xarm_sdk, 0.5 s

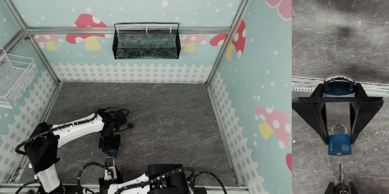R 96 45 83, 81 12 -58, 15 -99 0, 18. L 179 61 78, -30 -5 -95, 17 -99 0, 37. Camera -104 -107 893, 62 0 -78, 1 -100 1
right.set_servo_cartesian([95.8, 45.0, 83.2, 180.0, -54.6, 8.4])
right.set_gripper_position(159)
left.set_servo_cartesian([179.2, 60.7, 78.4, -180.0, 17.9, 9.8])
left.set_gripper_position(335)

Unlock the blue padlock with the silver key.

right.set_servo_cartesian([108.3, 47.1, 83.5, 180.5, -54.1, 7.7])
right.set_gripper_position(110)
left.set_servo_cartesian([179.1, 60.9, 78.4, -180.0, 17.9, 9.8])
left.set_gripper_position(290)
